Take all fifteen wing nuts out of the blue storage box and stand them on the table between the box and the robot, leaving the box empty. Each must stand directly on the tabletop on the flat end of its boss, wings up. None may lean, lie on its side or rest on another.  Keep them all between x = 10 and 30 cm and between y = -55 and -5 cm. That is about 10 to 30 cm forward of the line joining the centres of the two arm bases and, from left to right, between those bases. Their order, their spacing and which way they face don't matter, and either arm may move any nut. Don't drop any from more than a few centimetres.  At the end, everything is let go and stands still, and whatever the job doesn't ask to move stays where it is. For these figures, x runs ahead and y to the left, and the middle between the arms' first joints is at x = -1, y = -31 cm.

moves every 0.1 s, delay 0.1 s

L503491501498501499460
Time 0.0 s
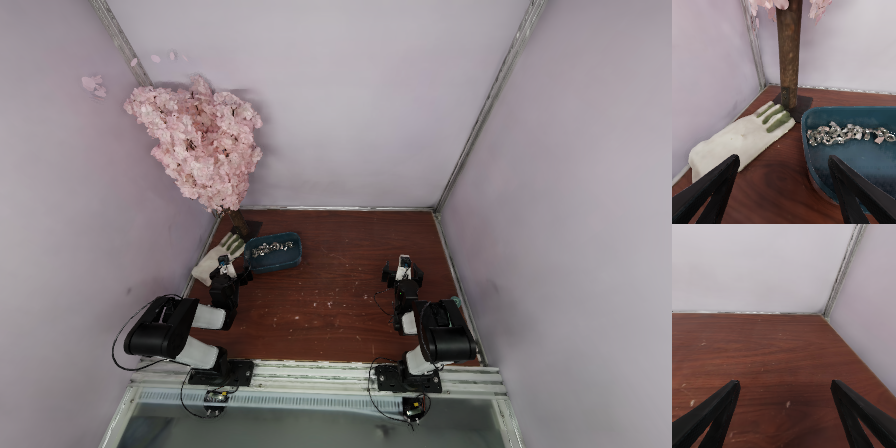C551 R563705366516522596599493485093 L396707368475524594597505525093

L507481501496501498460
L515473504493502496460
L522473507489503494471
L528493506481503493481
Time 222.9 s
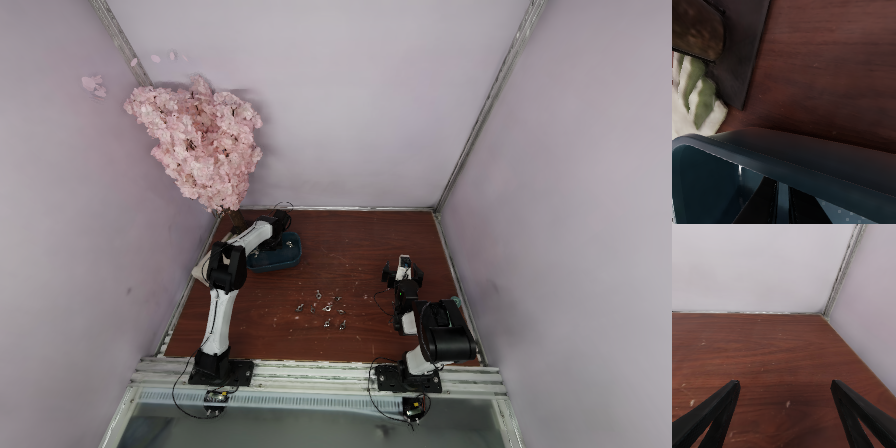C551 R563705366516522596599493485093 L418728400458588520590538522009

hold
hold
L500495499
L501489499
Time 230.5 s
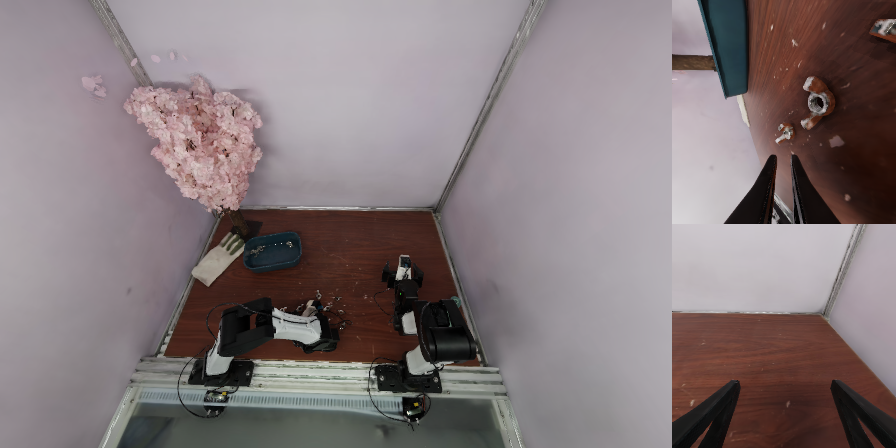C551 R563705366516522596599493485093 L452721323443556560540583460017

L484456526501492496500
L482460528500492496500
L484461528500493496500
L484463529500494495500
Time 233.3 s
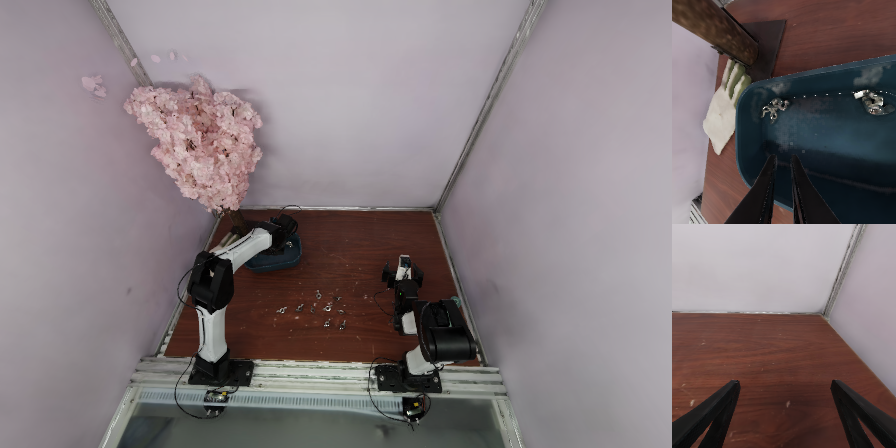C551 R563705366516522596599493485093 L425711389454581536589542518017

L491498526510497498500
L492498522509498499500
L491501520507499500500
L489503517506499500500
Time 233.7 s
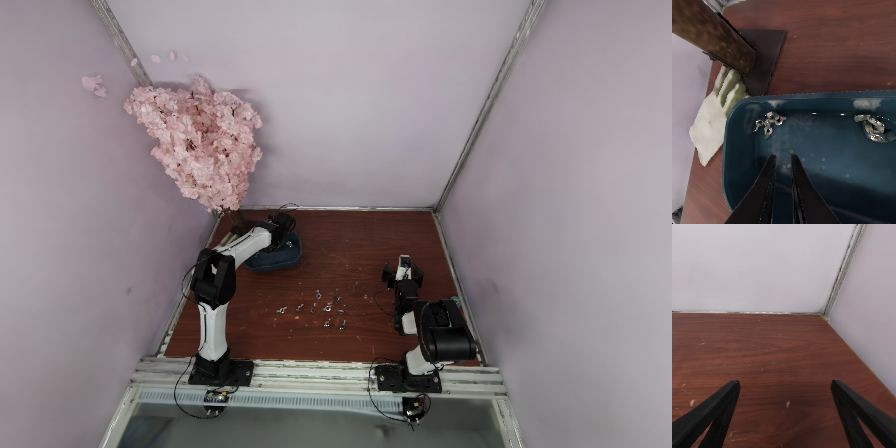C551 R563705366516522596599493485093 L424714394456581539590538522017

L489502514505499501500
L490501511504499501500
L491502509503500502500
L491503508503500502500
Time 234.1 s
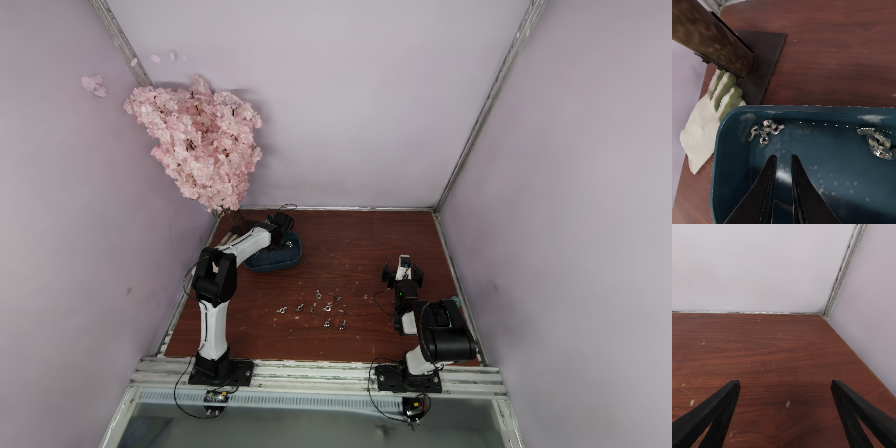C551 R563705366516522596599493485093 L423717396457581540590536524017

L490503507503500502500
L490500507503500502500
L491497507503500502500
L492495506503500503500
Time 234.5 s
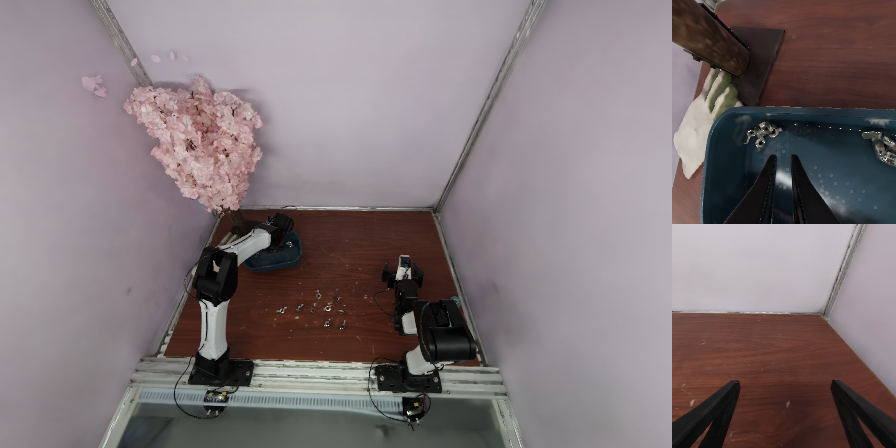C551 R563705366516522596599493485093 L422719397457581540590536524017

L492495505502500503500
L492495505502500503500
L492495504502500503500
L492494504502499503500
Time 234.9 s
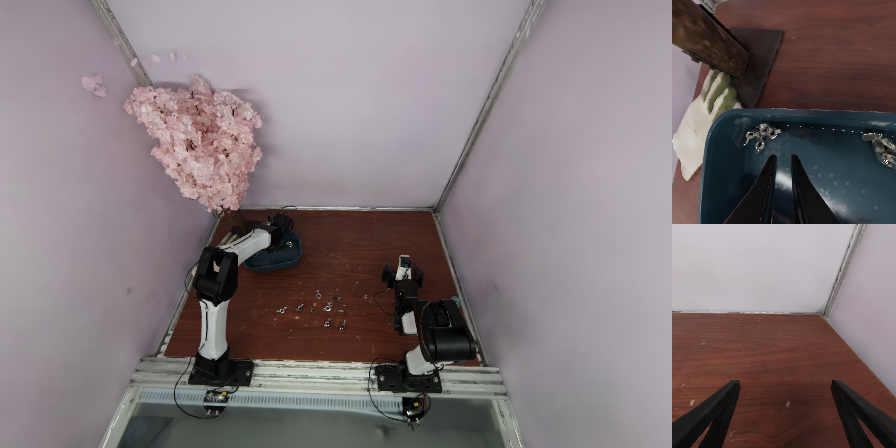C551 R563705366516522596599493485093 L422719397457581540590536523017

L492493504502499503500
L492493504502499503500
L492493504502500503500
L492492505503500503500
L492492505503499503500
L492492504503499502500
L492492504503499502500
L492492504502500503500
L492492504502500503500
L492492504503499503500
L492492504503499502500
L492492504503499502500
L492492504502500503500
L492492504502500503500
L492492504503499503500
L492492504503499502500
L492492504503499502500
L492492504502500503500
L492492504502500503500
L492492504503499503500
L492492504503499502500
L492492504503499502500
L492492504503500503500
L492492504503500503500
L492492504502499503500
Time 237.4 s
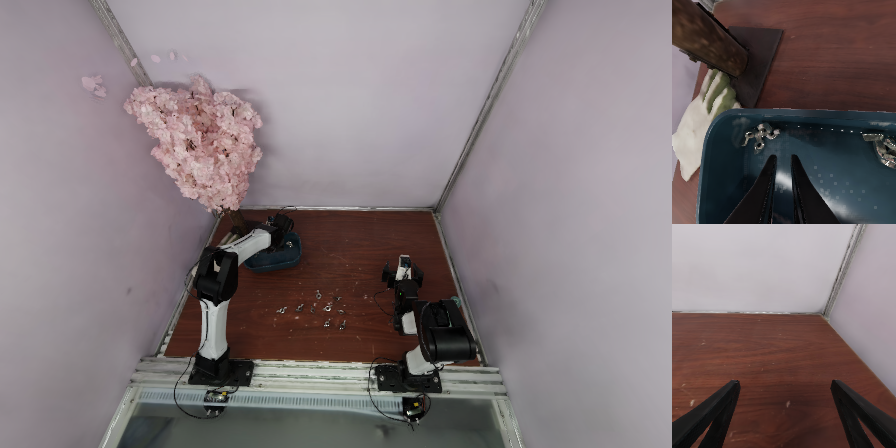C551 R563705366516522596599493485093 L422720397457581540590536523017

L492491505503499502500
L492491505503499502500
L492491505503500503500
L492491505503500503500
L492491505503499503500
L492491505503499502500
L492491504503499502500
L492491504502499503500
L492491505502499503500
L492491504502499503500
L492490505503499503500
L492489505503499502500
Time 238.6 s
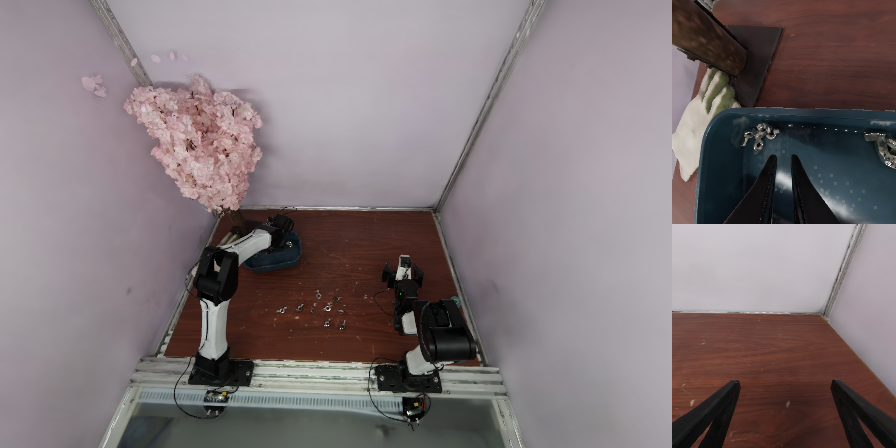C551 R563705366516522596599493485093 L422720397457581540590536523017

L492489505503500502500
L492490505503499502500
L489492506504498504500
L487495507506497505500
L485498508507497506500
L483500508508496507500
L482500509508495508500
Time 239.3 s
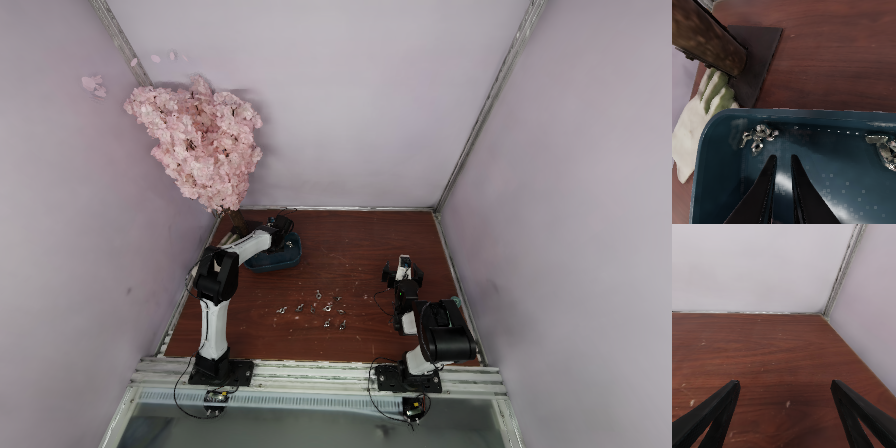C551 R563705366516522596599493485093 L422722397456580541590537524017

L482498511509495508500
L483495510508495507500
L484495509507496506500
L484495508507496506500
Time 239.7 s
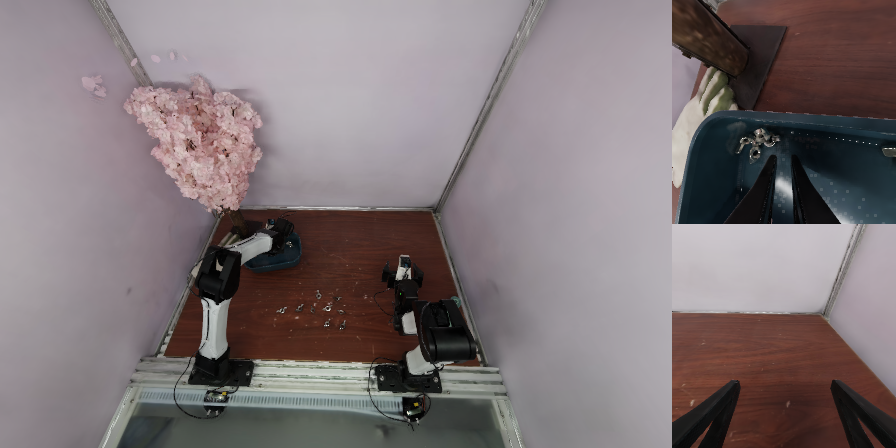C551 R563705366516522596599493485093 L420725399453577543588538527017

L485495507506496505500
L485497506505497505500
L486497507505497505500
L486496506505497505500
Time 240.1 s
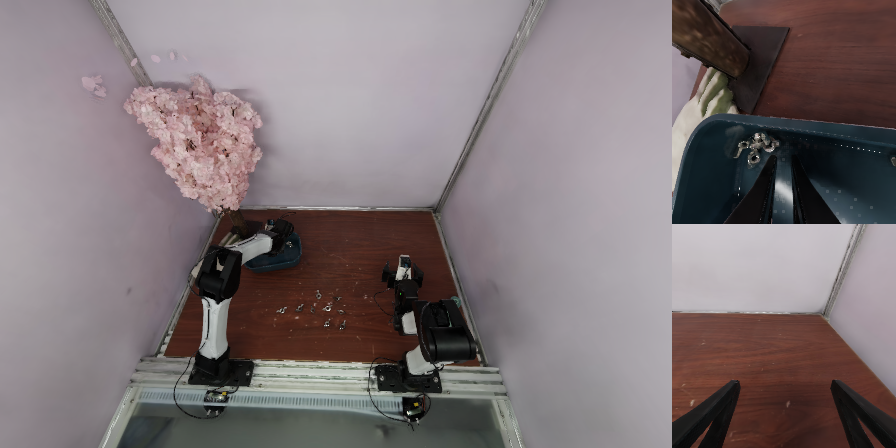C551 R563705366516522596599493485093 L419726399453576544588538528017

L487494506504497505500
L488492505504498505500
L488491505504498505500
L488490505504498505500
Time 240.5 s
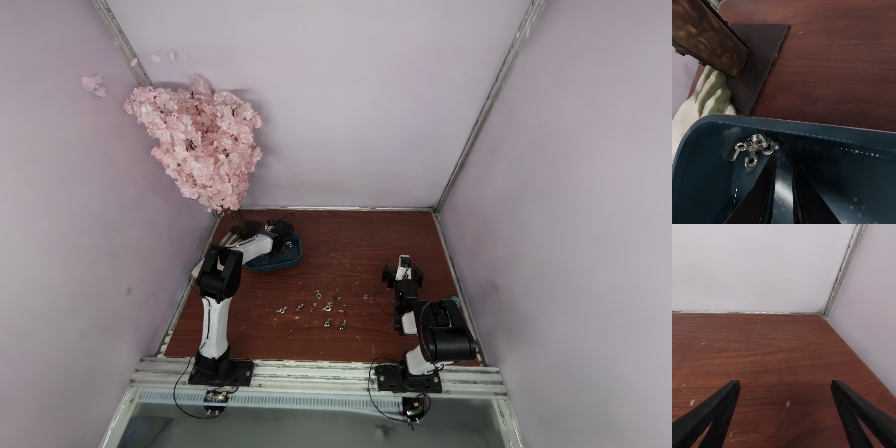C551 R563705366516522596599493485093 L419727400452576544588538529017

L487490504504498505500
L487490504503498505500
L487490504503498505500
L488489504503498505500
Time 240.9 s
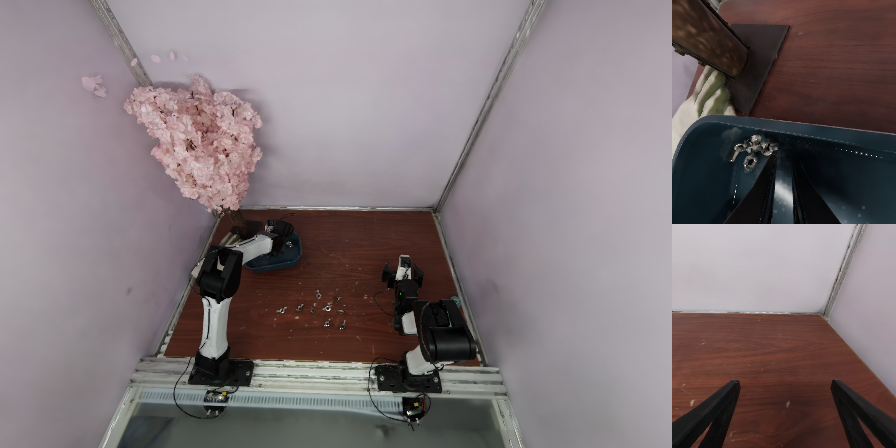C551 R563705366516522596599493485093 L419727400452576544588538529017

L488489504504498505500
L488489504503498505500
L488489504503498505500
L488489504503498505500
L488489504503498505500
L488489504503498505500
L490490504503498504500
L494491504503499503500
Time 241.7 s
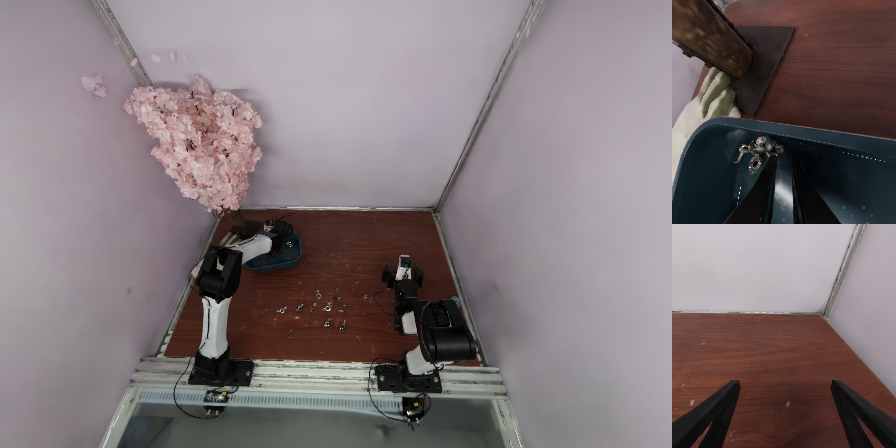C551 R563705366516522596599493485093 L416727400450574544586540531017

L498493503503499501500
L500493503
L501494503
L501494503
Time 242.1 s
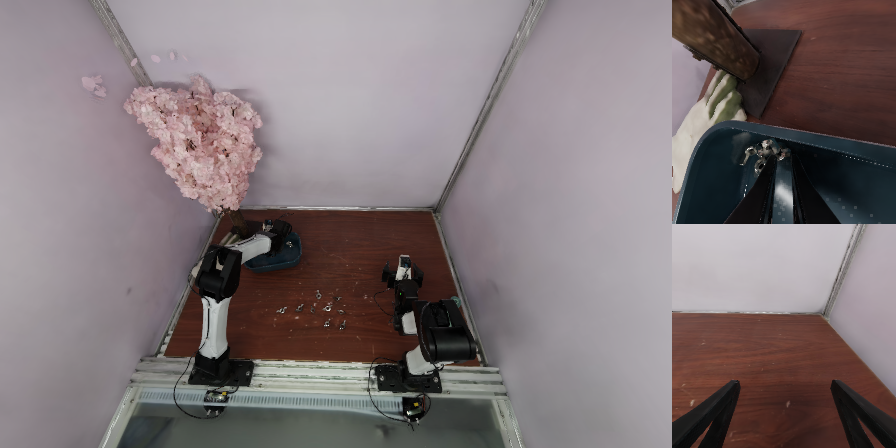C551 R563705366516522596599493485093 L416726400448573544585541532017

L501494503
L501494503
L501494503
L501495503
L502493503
L502491504502501500500
L502492504
L502492504
L502494503
L501496502
L501496502
L501496501
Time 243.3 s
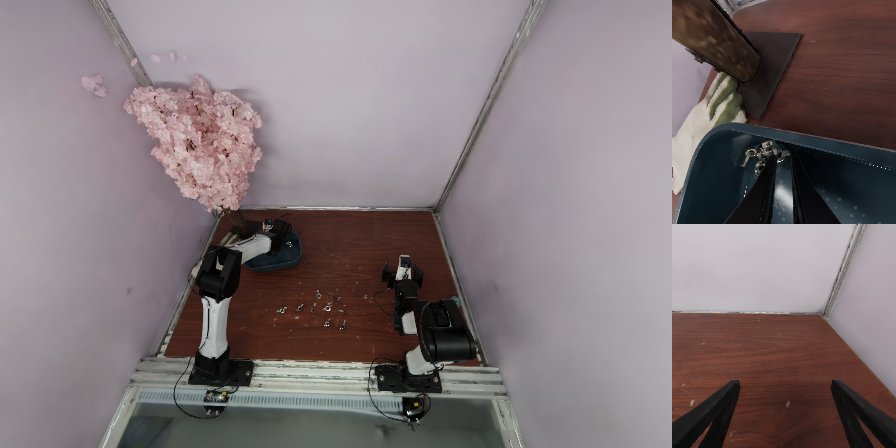C551 R563705366516522596599493485093 L416726401448573545586541532017

L500496500
L500497499
L500497499
L500497499
L500497499
L500497499
L500497499
L500497499
L500497499
L500497499
L500496499
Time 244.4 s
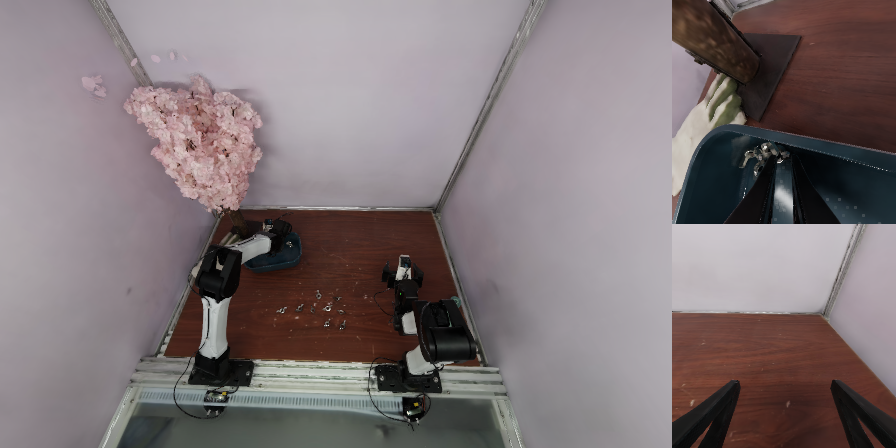C551 R563705366516522596599493485093 L416726401448573545586541531017

L501496500
L501495500
L501495501
L501495501
L501496501
L501495501
L501495501
L501495501
L501496501
L501495501
L501496501
L501496501
L501497501
L501497500
L499499501
L498501501
L498503502
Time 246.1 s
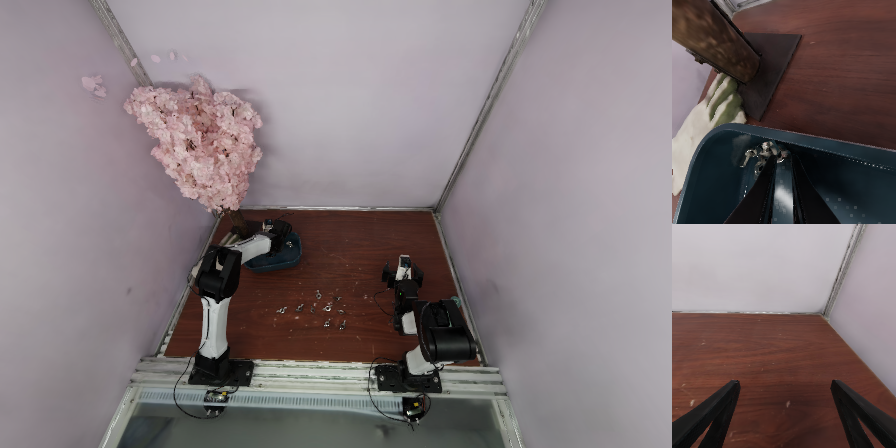C551 R563705366516522596599493485093 L416726401449573546586541531017

L497504502
L497505503
L496508502
L497509502
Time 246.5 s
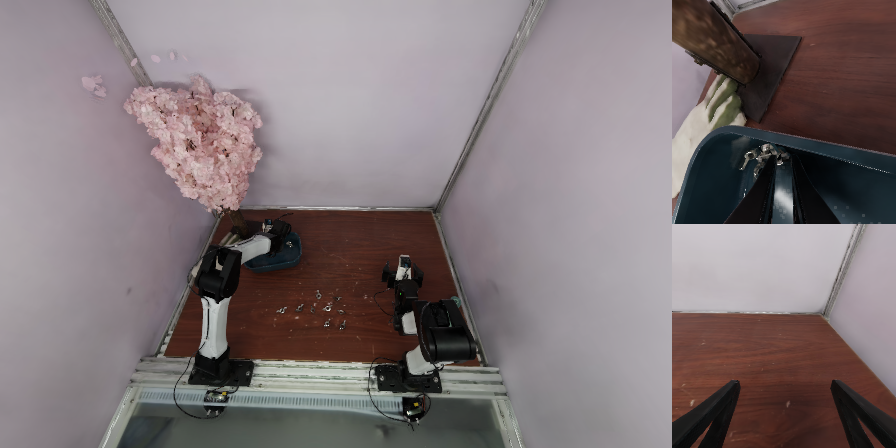C551 R563705366516522596599493485093 L415726402449572547586540532017

L497511501
L498510501
L498510500
L498511499
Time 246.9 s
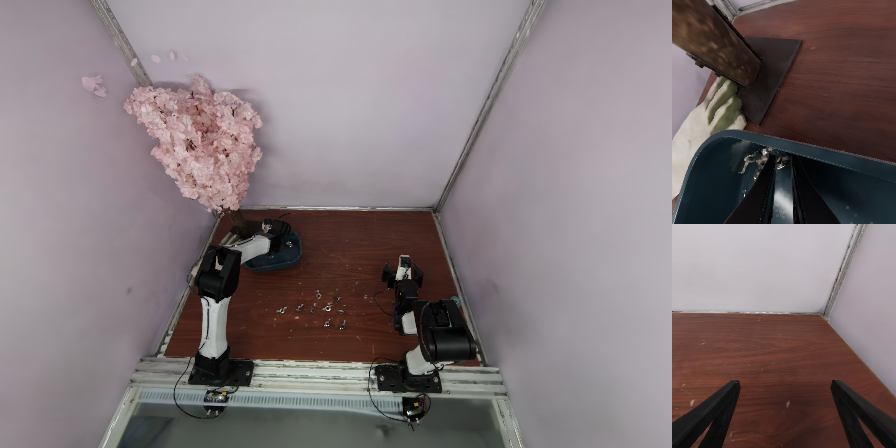C551 R563705366516522596599493485093 L415726402449572548586540532017

L498511499
L498511499
L498511499
L498511499
L498511499
L498511499
L499511498
L499510498497499500500
L500509498
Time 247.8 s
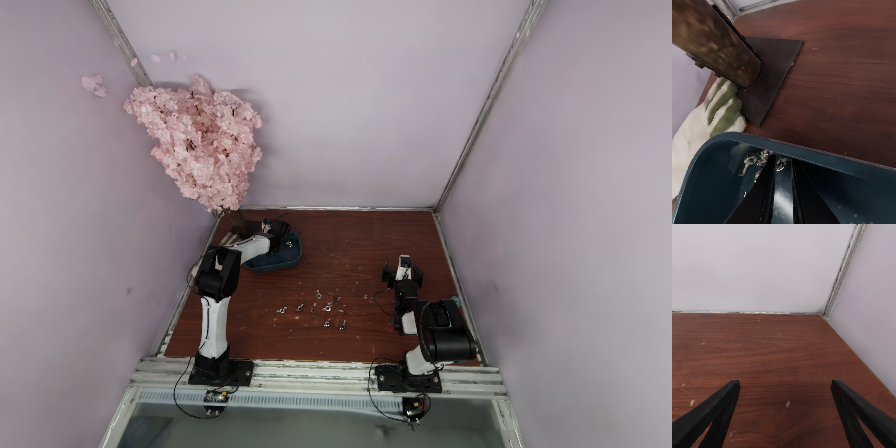C551 R563705366516522596599493485093 L414727402449572547586540533017

L501507499
L501505499
L501504499
L501503499
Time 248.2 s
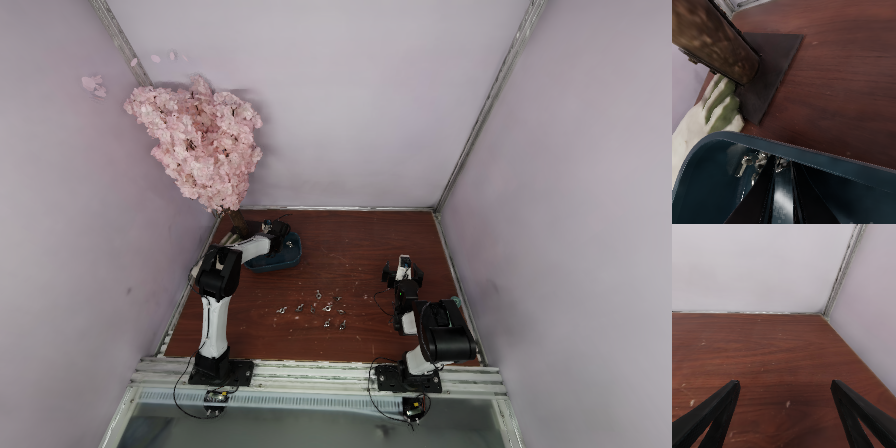C551 R563705366516522596599493485093 L414728402448572546586541532017

L501503499
L501503499
L501503499
L501503499
L501503500
L501502501
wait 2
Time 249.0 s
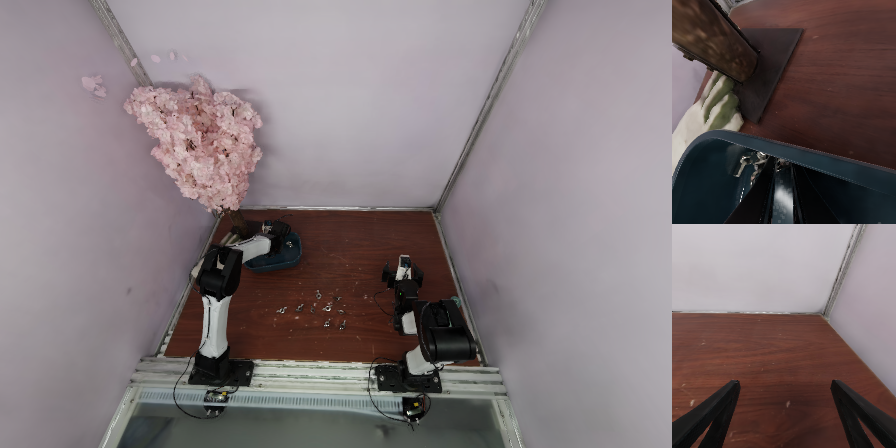C551 R563705366516522596599493485093 L414729402448572545585542531017

L501499501
L501499501501500499483
L502499501501500499483
L501499501501500499492
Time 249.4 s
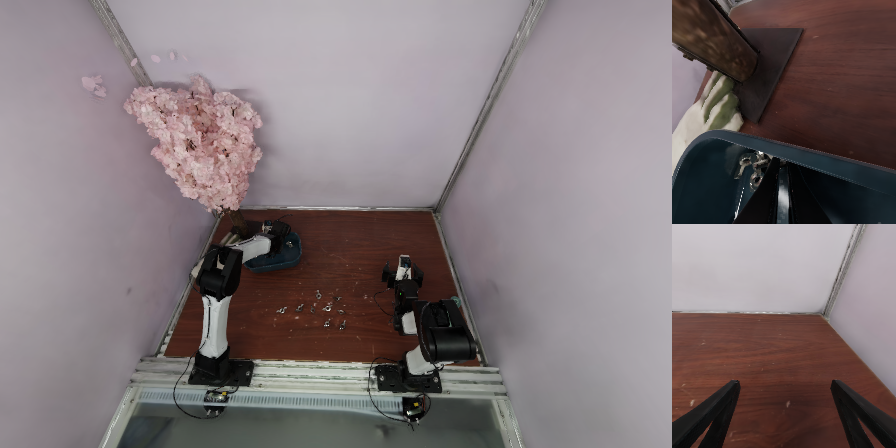C551 R563705366516522596599493485093 L414729402448572545585542531009

L501499501501500499492
L501499501501500499492
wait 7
L501493501
L501487500
L500479500
L500471500
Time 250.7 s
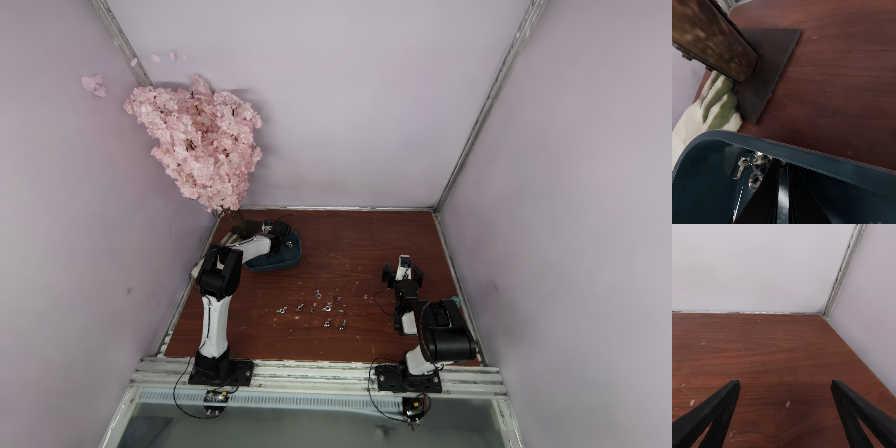C551 R563705366516522596599493485093 L414729402448573545586541531009

L501461501
L501452501
L503447497
L505448492502501499492
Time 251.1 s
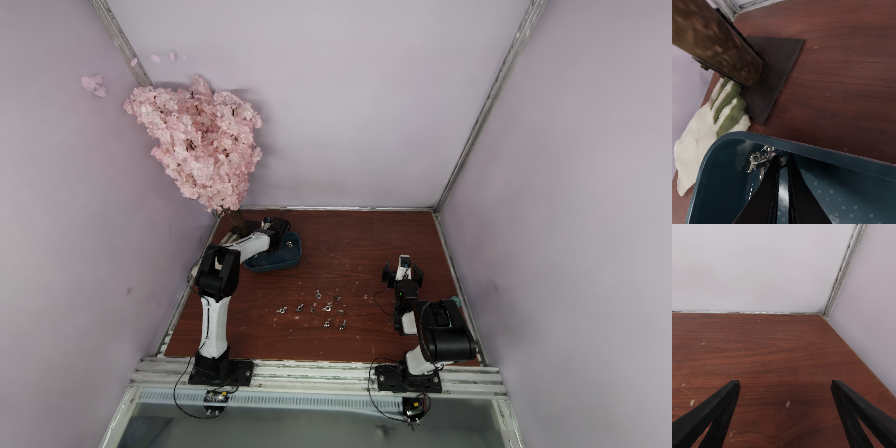C551 R563705366516522596599493485093 L415721402449573545586541532009

L511456482501502498492
L517463475500503498492
L521470469500504497492
L525477464499505497492
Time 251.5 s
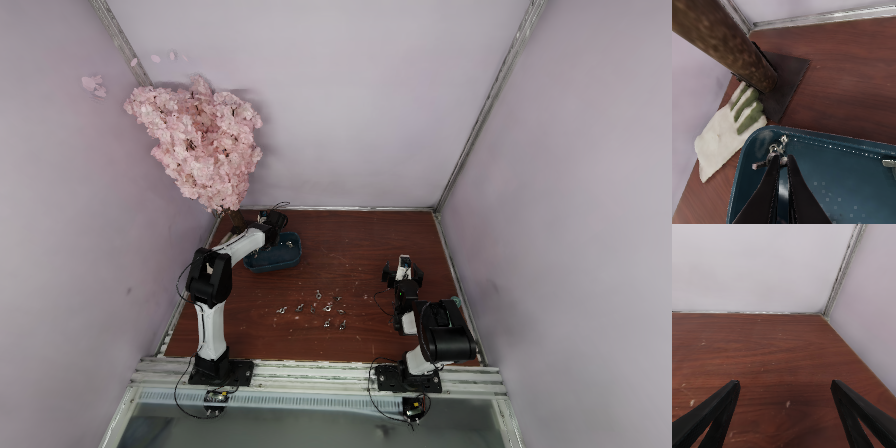C551 R563705366516522596599493485093 L417709398451573547587538532009

L525481463499504497492
L523481464499504497492
L522482464500503497492
L521483463500503498492
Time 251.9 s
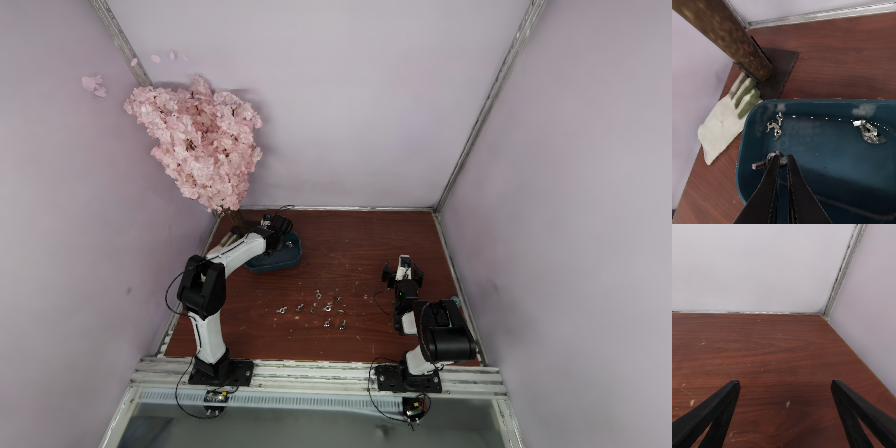C551 R563705366516522596599493485093 L424705388455575549589535528009

L521483463500503498492
L521485463499503498492
L520486463499503498492
L519487462499503498492
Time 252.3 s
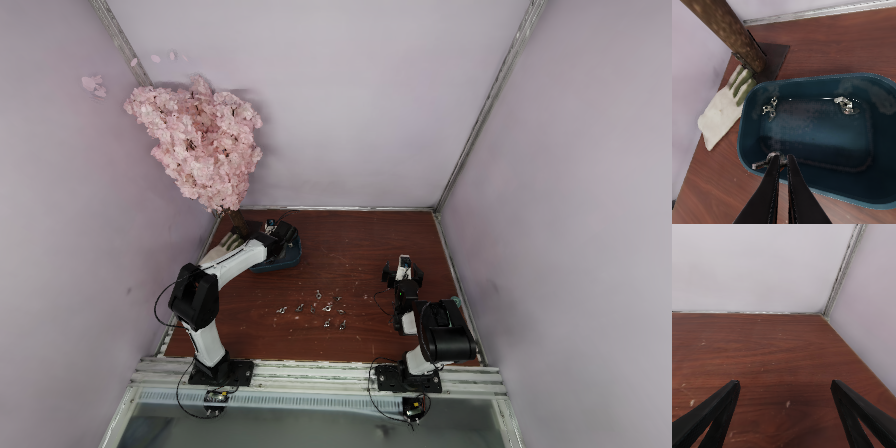C551 R563705366516522596599493485093 L431701379459576551591532525009

L519489461499503498492
L519491461499503498492
L519493461500503498492
L518494461
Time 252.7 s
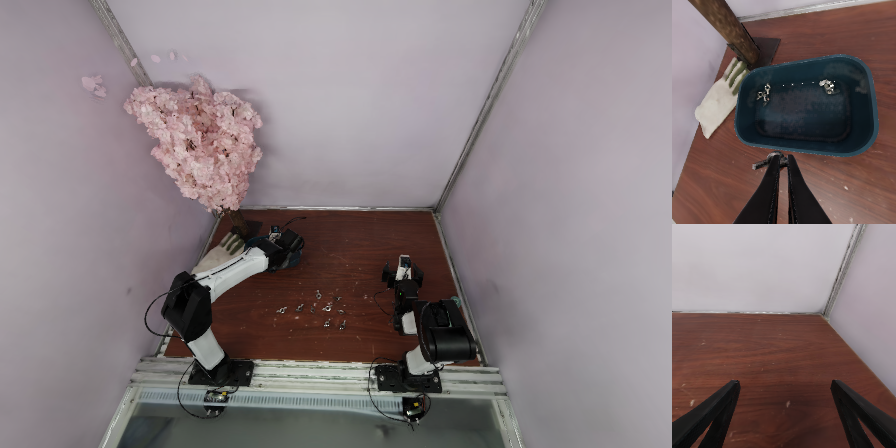C551 R563705366516522596599493485093 L438699369464577553593529522009

L517496461500502499492
L516496462500502499492
L514498461500502500492
L514499462500502500492
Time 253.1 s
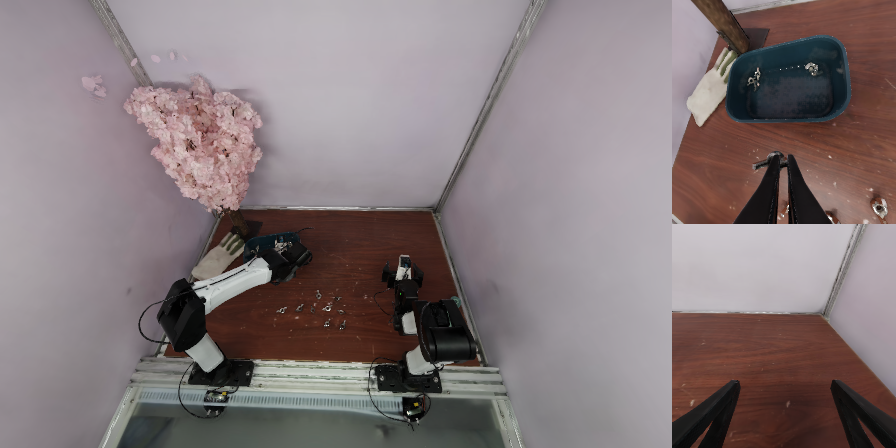C551 R563705366516522596599493485093 L446700358468578554595526518009

L514501463501502500492
L512502464
L511503464502501501492
L511503465502501501492
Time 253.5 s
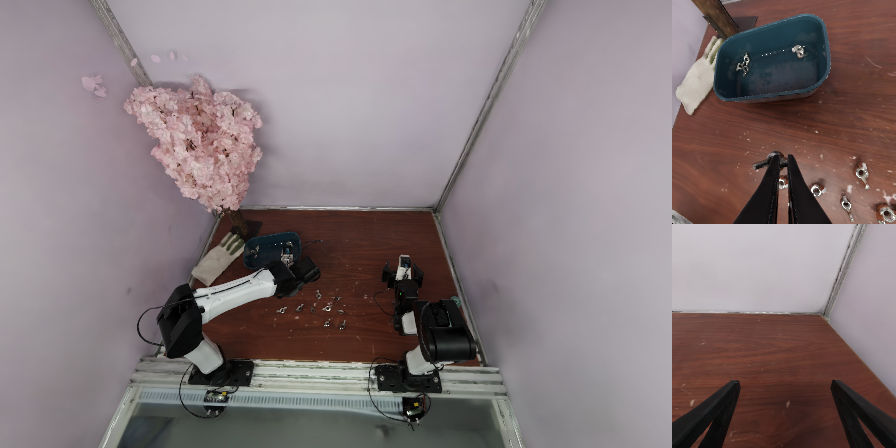C551 R563705366516522596599493485093 L453702347473579555596523515009

L510504466502501501492
L510504468503501501492
L509507468503501502492
L508509469503501503492
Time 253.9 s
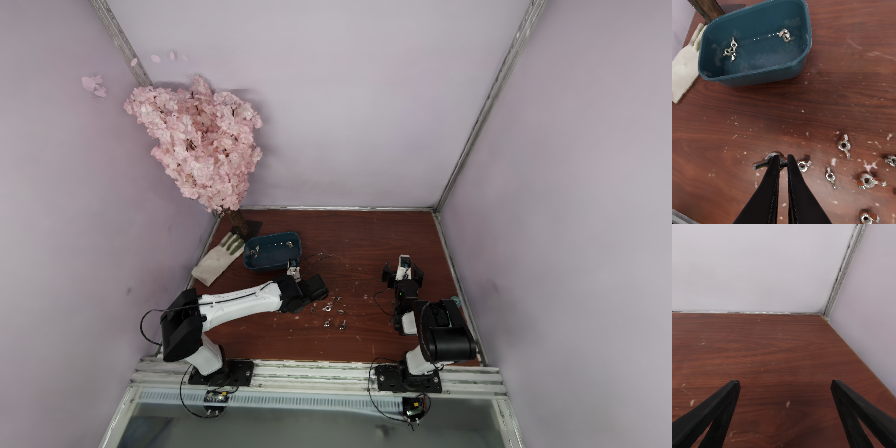C551 R563705366516522596599493485093 L460705337478579557597519512009

L507512470503501503492
L507515470503501504492
L507517471503502505492
L508516472503502504492
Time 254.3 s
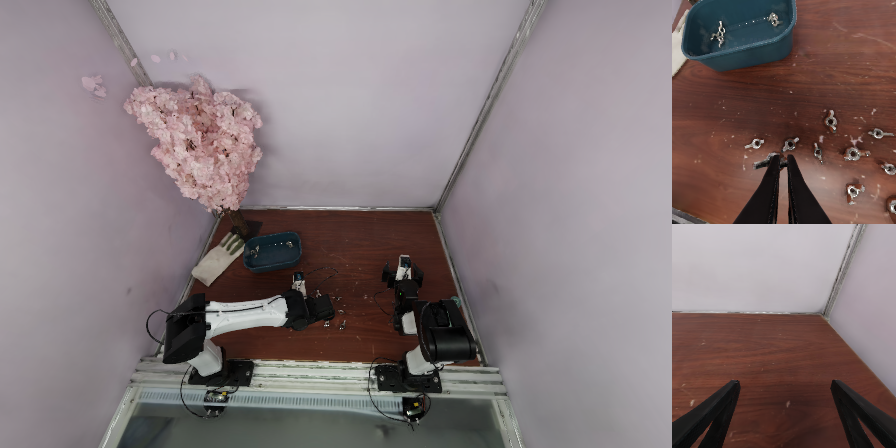C551 R563705366516522596599493485093 L466709327481579558598517510009

L508516473504502504492
L508516473504502503492
L508518474505502503492
L508518475505502503492
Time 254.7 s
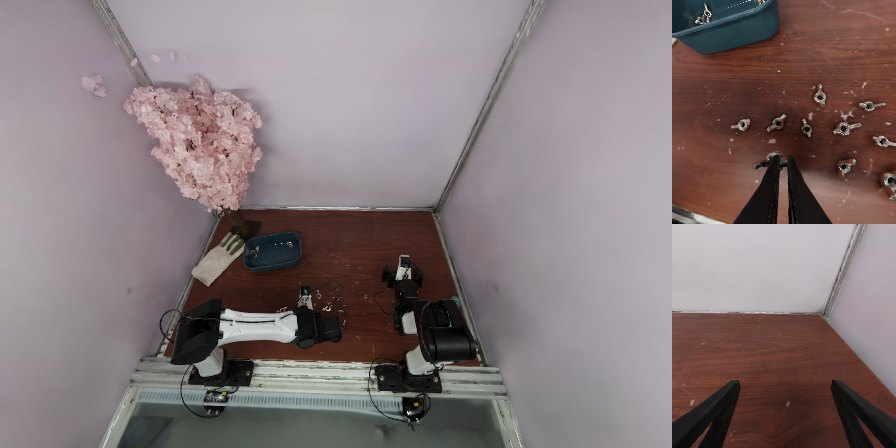C551 R563705366516522596599493485093 L471715318483579559599516507009

L505519481505501503492
L502519486504501503492
L498513492504500503492
L495512496504501504492
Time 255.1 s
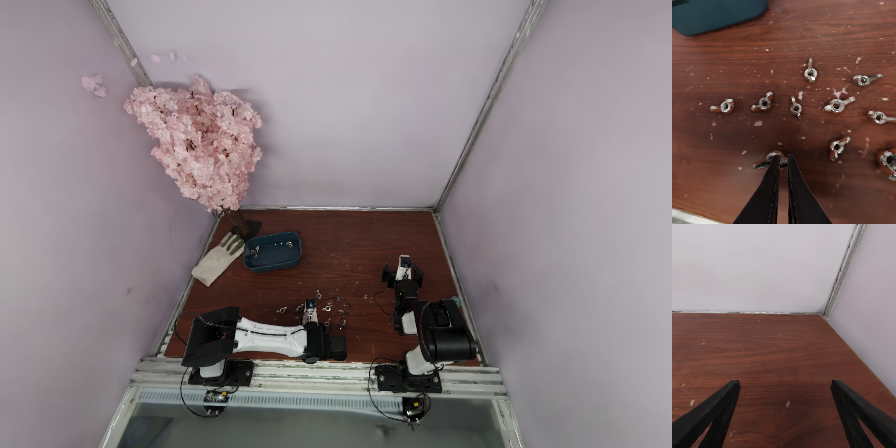C551 R563705366516522596599493485093 L474722312484578560599514507009

L494512498504501505492
L493512498503502506492
L492511499503502506492
L492509499503503505492
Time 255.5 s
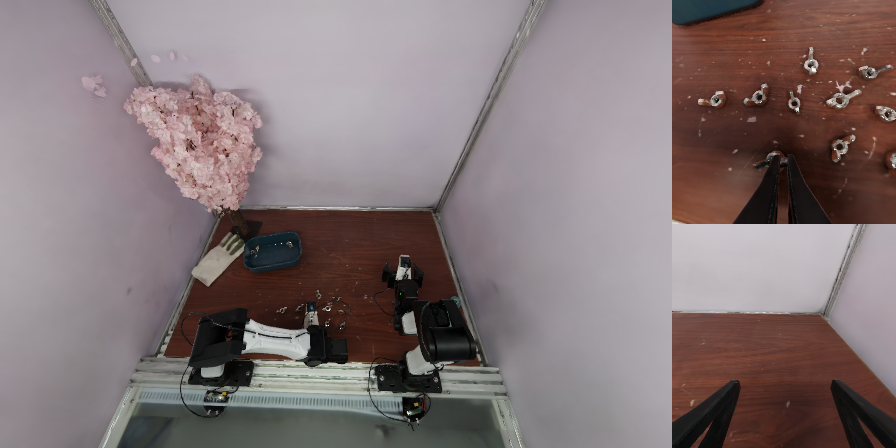C551 R563705366516522596599493485093 L475726312484578560599514508009

L492509499503503505492
L492507499503503506492
L493507499503503506492
L492507499503503507492
